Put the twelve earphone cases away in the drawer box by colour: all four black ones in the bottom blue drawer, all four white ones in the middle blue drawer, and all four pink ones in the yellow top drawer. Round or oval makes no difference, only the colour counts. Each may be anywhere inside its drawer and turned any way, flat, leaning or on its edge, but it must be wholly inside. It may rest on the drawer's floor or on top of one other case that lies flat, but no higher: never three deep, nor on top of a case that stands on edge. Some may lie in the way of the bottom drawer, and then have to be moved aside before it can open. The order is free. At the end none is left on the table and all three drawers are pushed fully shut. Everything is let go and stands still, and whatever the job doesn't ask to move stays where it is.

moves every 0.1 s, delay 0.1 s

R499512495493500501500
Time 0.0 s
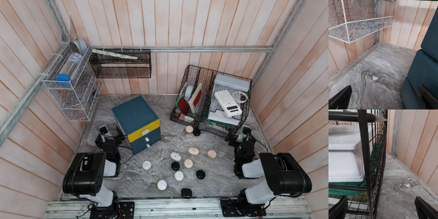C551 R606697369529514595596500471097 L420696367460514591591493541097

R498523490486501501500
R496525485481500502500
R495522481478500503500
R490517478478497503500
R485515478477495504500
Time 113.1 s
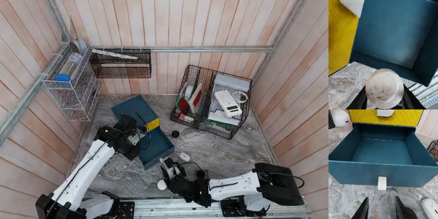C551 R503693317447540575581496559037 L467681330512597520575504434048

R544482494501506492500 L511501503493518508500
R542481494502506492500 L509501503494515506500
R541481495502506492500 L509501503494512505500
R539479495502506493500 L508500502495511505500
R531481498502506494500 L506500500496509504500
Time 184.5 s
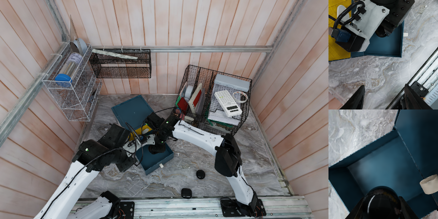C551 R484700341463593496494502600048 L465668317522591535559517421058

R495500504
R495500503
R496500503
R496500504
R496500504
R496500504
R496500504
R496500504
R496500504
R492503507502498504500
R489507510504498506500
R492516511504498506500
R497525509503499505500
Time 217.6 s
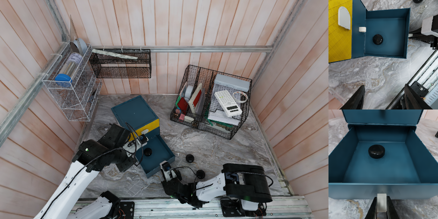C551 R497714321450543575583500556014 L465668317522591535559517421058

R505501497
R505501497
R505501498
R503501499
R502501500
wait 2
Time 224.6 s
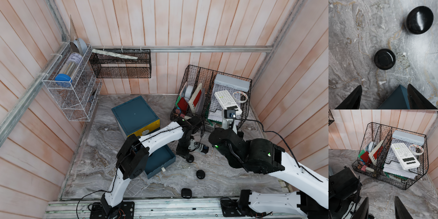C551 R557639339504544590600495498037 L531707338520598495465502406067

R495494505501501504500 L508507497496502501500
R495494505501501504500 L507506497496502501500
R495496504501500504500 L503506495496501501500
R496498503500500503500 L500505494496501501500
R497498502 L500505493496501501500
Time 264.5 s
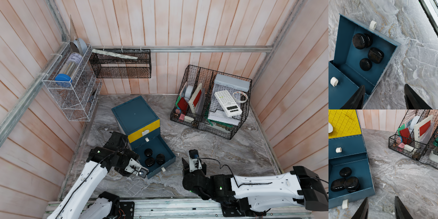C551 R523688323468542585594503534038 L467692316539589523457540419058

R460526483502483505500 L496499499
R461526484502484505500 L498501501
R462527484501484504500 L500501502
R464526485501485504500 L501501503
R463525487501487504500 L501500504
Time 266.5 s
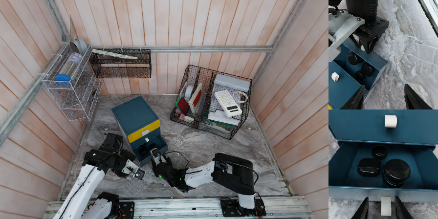C551 R483714340449545573581498558038 L465692316539589523456540420058

R484507523
R484507524499498499500
R489508517
R491507514500499499500
R492506512
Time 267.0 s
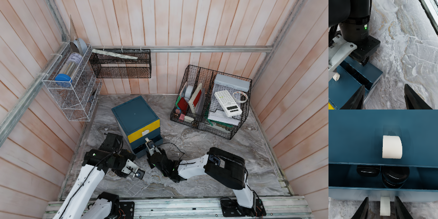C551 R478714347449546573581498558038 L465691316540589523456540420058

R492505513500500500500
R493505512
R495505509
R496505509
R496504509500500501500
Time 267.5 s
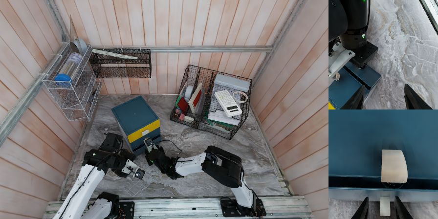C551 R476714351449545573582498557038 L465691316540589523456541420058

R495504511
R495505509
R496505507
R497504506
R498505505
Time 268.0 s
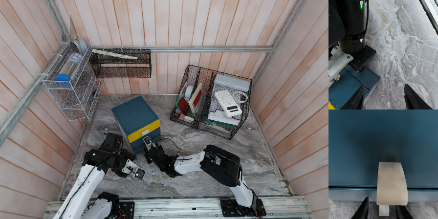C551 R475713353450545574582499557038 L465691316540589523456541420058

R498505505
R499505504
R499505503
R499505503
R499505503
R499505503
R499505503
R499505503
R498503502
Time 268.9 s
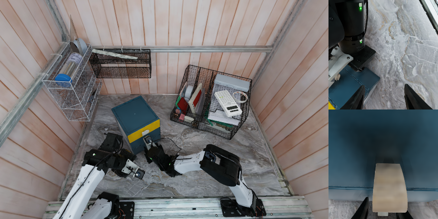C551 R475715354450546573582498557038 L465691316540589523456541420058

R497499501
R497496500
R497496500
R497496500
R497496500
R497496501
R497496500
R497496500
R496496502
R494496504
R494496504
R496496503
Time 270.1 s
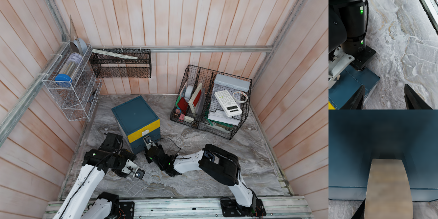C551 R475716354450546573582498557038 L465691316540589523456541420058

R497496502
R497496502
R497496502
R497496502
R497496502
R497496502
R497496502
R498496501
R499496501
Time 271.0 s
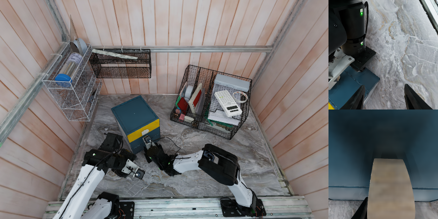C551 R474715355450546573582498557038 L465691316540589523456541420058

R499497500
R499497500
R499496501
R499496500
R499496500
R499496501
R499496500
R499496500
R503493496502502504500
R506490492503503505500
R514489482502503504505
R523488474501504502505
R528477467500503499522
R525462464500502500519
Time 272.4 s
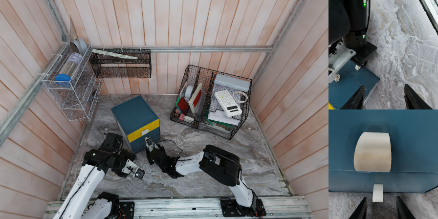C551 R479715350450546574582498557051 L465691316540589523456541420058

R521456469500502501522
R520462473500502500513
R518479480499502497508
R518493484498501495500
R516503488498502494500
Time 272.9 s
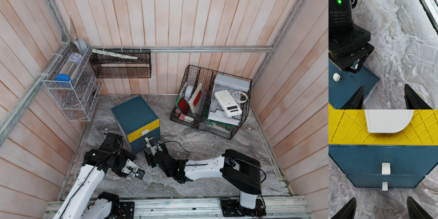C551 R481698343446541574581501558074 L465691316540589523456541420058

R515505489498502495500
R513504490499502496500
R512502491499502497500
R512501491499502498500
R512501491499502498500
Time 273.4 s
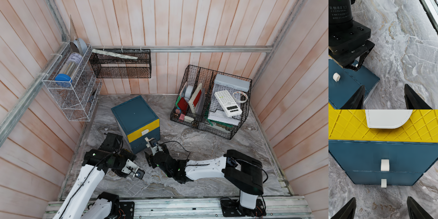C551 R482700342448543573581500558074 L465691316540589523456541420058

R511501491499502498500
R511501491499502498500
R511500491
R511500491
R511500491
R511500491
R511500491
R509499493
R506500497
R505502499
R505502499
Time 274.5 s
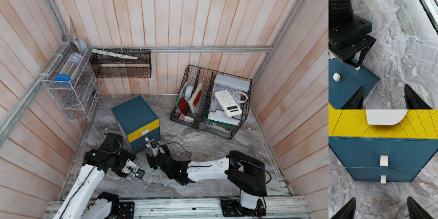C551 R484699340448544574582500557074 L465691316540589523456541420058

R504502499
R504502499
R504502499
R504502499
R504502499
R504502499
R503501498
R501499499
R500498499
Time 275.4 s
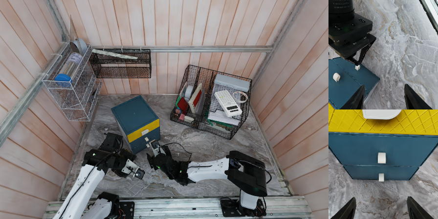C551 R485700340450545574582499557074 L465691316540589523456541420058

R500498499
R500498499
R500498499
R500498499
hold
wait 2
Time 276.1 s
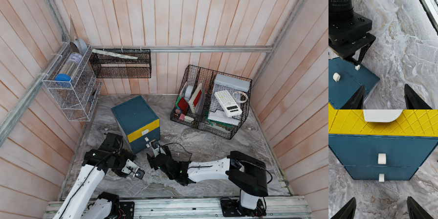C551 R485699340449544574582499557074 L465691316540589523456541420058

hold
hold
hold
hold
hold
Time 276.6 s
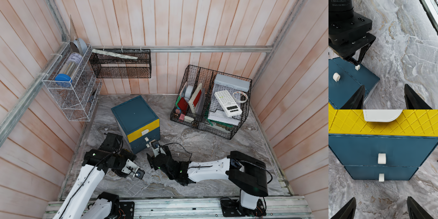C551 R485700340450544574582499557074 L465691316540589523456541420058

hold
hold
hold
hold
hold
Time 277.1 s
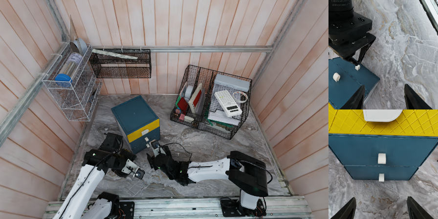C551 R485700340450544574582499557074 L465691316540589523456541420058

done
